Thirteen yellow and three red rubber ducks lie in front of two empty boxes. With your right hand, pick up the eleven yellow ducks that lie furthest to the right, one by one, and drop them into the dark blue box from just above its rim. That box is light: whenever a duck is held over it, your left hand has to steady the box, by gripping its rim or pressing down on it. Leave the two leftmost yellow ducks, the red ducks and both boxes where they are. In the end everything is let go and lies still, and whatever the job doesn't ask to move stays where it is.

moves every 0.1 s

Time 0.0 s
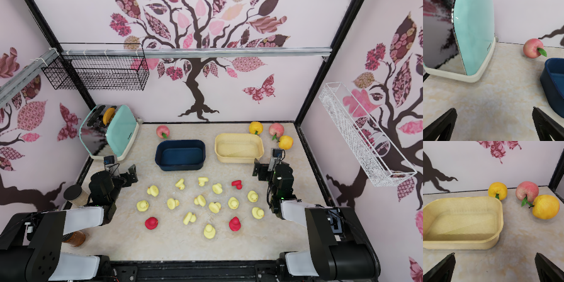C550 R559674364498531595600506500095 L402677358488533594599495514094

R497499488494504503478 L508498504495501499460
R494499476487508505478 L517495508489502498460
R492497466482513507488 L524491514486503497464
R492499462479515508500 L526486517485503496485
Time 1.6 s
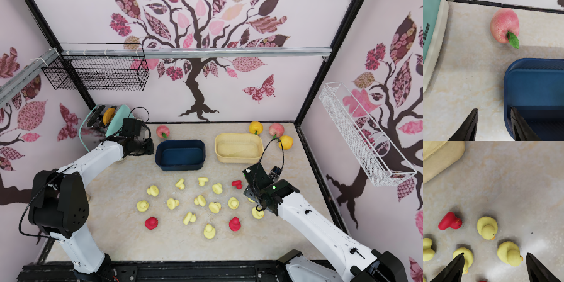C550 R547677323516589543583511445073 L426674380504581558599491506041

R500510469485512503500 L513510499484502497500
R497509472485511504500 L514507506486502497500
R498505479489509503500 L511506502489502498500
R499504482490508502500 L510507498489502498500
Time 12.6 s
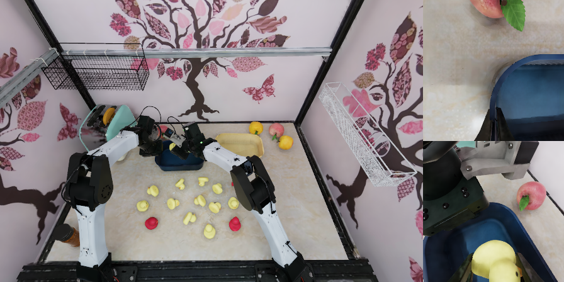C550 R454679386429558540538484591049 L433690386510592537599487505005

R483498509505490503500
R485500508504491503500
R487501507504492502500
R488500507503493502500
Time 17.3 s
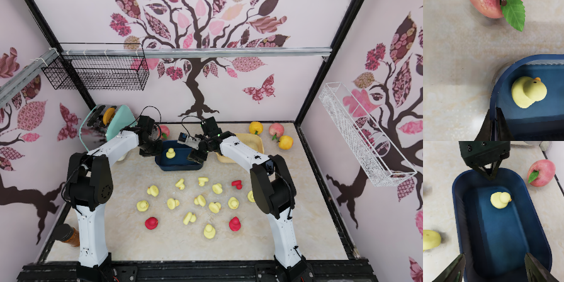C550 R477675375435571527519481596071 L433690386510592537599487505005

R544502468494496491500
R544503467494496490500
R543504467493496490500
R544505466493497490500
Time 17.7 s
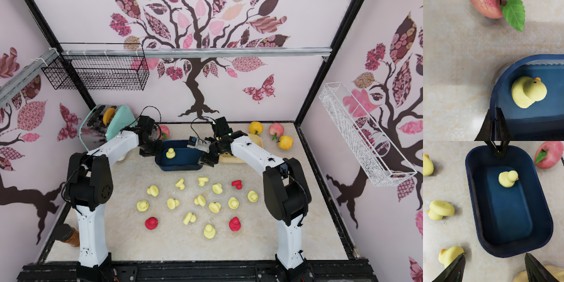C550 R489674368440577523515483597071 L433690386510592537599487505005

R545506465493497490500
R546507465492497489500
R546507466493497489500
R546508466493497489500
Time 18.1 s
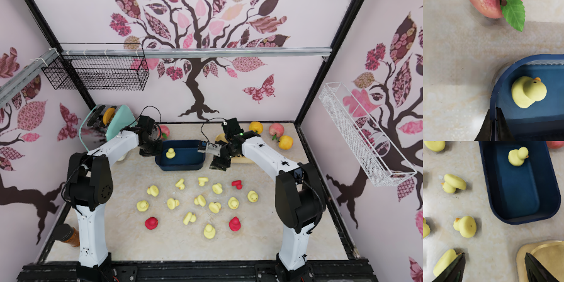C550 R502673362447582519512485598071 L433690386510592537599487505005

R547510463492497488500
R546510463492497488500
R546510463492497488500
R546511462491497488500
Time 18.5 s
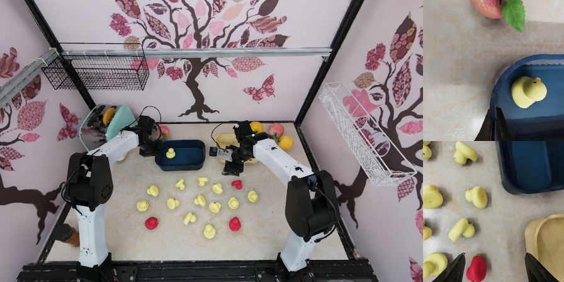C550 R515674354454588516510487599071 L433690386510592537599487505005

R546511462491497489500
R545512462491497489500
R545513461491497489500
R544514461491496489500
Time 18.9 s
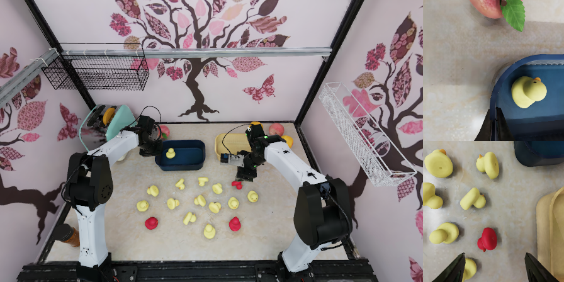C550 R528675348462592512508490599071 L433690386510592537599487505005

R544515460490496489500
R531513468491497491500
R528514468491497492500
R526515470492497492500
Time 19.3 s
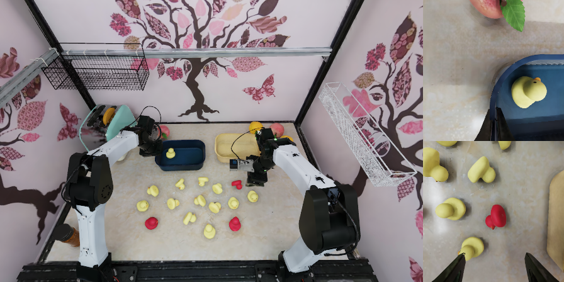C550 R538677343469595509505492600071 L433690386510592537599487505005

R527515469492497493500
R521511474493498494500
R517511476493498495500
R514513477493498496500
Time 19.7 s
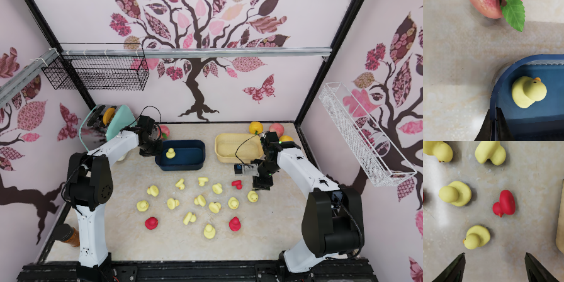C550 R543679340473596507503493600071 L433690386510592537599487505005

R513514476492499496500
R513513478493499496500
R511511480494499496500
R511511480494499497500
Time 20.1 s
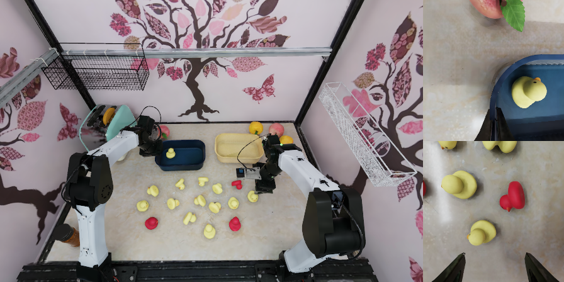C550 R546682337476597505502496600071 L433690386510592537599487505005

R511510481494500497500
R510510482494500497500
R507508483495500498500
R505507484495500498500
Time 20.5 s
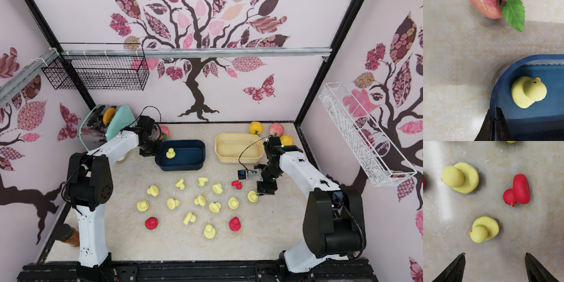C550 R548683336478597504502497600071 L433690386510592537599487505005

R504506484495500499500
R504505485495500499500
R504505485495500499500
R503505485495500499500
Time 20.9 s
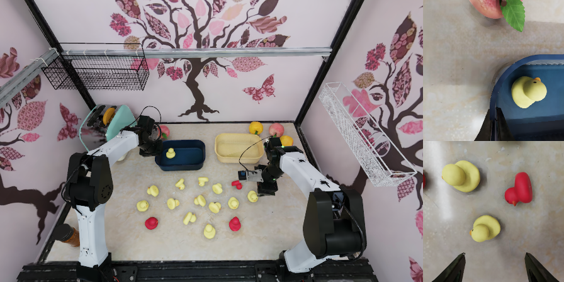C550 R549684335478598503502497600071 L433690386510592537599487505005

R503504487495500499500
R502502490496500499500
R501501493
R500501495
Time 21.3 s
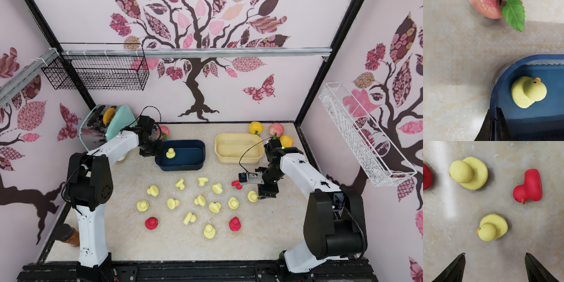C550 R549685333479598500502500600071 L433690386510592537599487505005

R500501497
hold
hold
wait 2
R497509501
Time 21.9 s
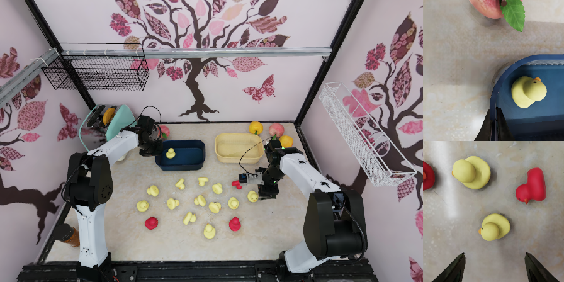C550 R550685332479598499502501600071 L433690386510592537599487505005

R494519501
R492525502
R492526506
R492523509
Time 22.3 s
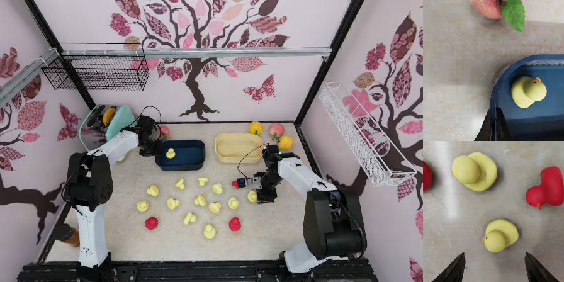C550 R548691330479598498501502600071 L433690386510592537599487505005

R494518509
R495516508
R495515507
R495516505
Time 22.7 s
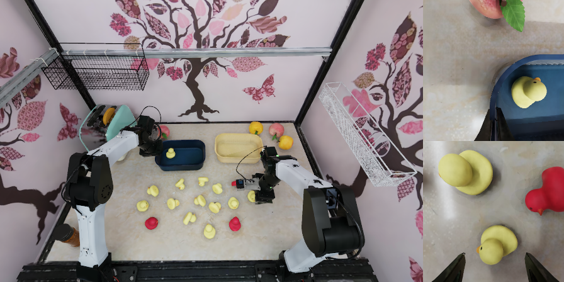C550 R548694331479598500501500600071 L433690386510592537599487505005

R495516504
R495516505
R495515505
R496514504
